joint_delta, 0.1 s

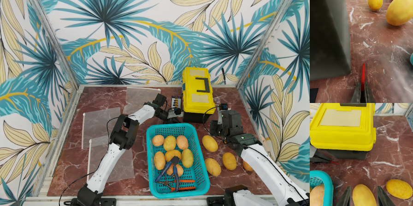R joints 10 60 45 -26 10 8, 324 -269 182, 75 -2 -66, -3 -100 0, 38. L joints -30 157 129 -32 56 58, 435 -119 12, -19 -85 -49, -97 23 -3, 4. Camera -120 49 895, 63 -2 -78, -2 -100 2

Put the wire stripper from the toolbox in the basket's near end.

R500500500500500500501 L507496488521484477496
